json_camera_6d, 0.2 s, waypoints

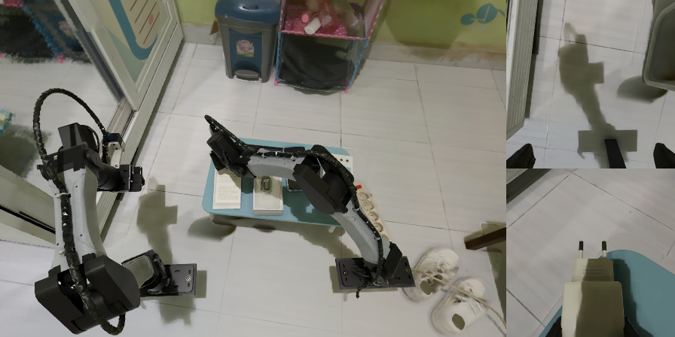R -114 -61 986, -36 -24 90, 87 -43 23, 40. L -347 38 756, -1 18 98, 100 -3 1, 90. Camera 1061, 0 -48 -87
{"right": {"position": [-0.114, -0.061, 0.986], "rotation": [-0.334, -0.871, -0.360, 0.872, -0.430, 0.232], "gripper": 0.040}, "left": {"position": [-0.347, 0.038, 0.756], "rotation": [-0.029, -0.984, 0.178, 1.000, -0.027, 0.013], "gripper": 0.090}}

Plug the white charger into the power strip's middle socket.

{"right": {"position": [-0.112, -0.065, 0.973], "rotation": [-0.327, -0.877, -0.352, 0.877, -0.421, 0.234], "gripper": 0.025}, "left": {"position": [-0.347, 0.038, 0.756], "rotation": [-0.029, -0.984, 0.178, 1.000, -0.027, 0.011], "gripper": 0.089}}
